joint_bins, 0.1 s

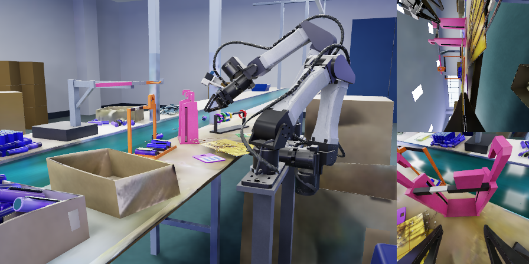R joints -6 64 30 -10 -31 -20, 305 -165 117, 67 45 -60, 50 -86 -9, 69. L joints -118 145 44 -78 -70 -90, 84 44 18, 99 -13 -1, -1 -3 -100, 2. Camera -165 1025 258, 39 -90 -18, -92 -39 0

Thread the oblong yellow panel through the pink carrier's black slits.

122 133 129 133 125 127 80 128 128 128 128 128 128 0
